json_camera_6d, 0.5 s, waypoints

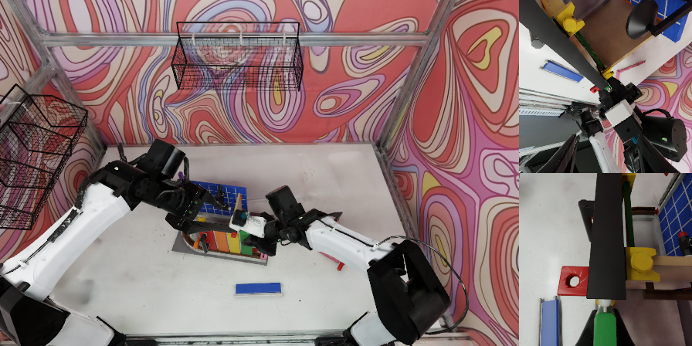R -37 189 822, -72 35 60, 14 -77 62, 11. L -117 106 708, 63 44 63, 49 -87 12, 54. Camera 872, 0 -64 -77
{"right": {"position": [-0.037, 0.189, 0.822], "rotation": [-0.684, -0.530, -0.502, 0.142, -0.771, 0.621], "gripper": 0.011}, "left": {"position": [-0.117, 0.106, 0.708], "rotation": [-0.601, -0.235, 0.764, 0.487, -0.865, 0.118], "gripper": 0.054}}

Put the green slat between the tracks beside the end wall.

{"right": {"position": [-0.052, 0.187, 0.825], "rotation": [-0.698, -0.532, -0.479, 0.156, -0.766, 0.623], "gripper": 0.009}, "left": {"position": [-0.117, 0.106, 0.708], "rotation": [-0.601, -0.235, 0.764, 0.487, -0.865, 0.118], "gripper": 0.054}}
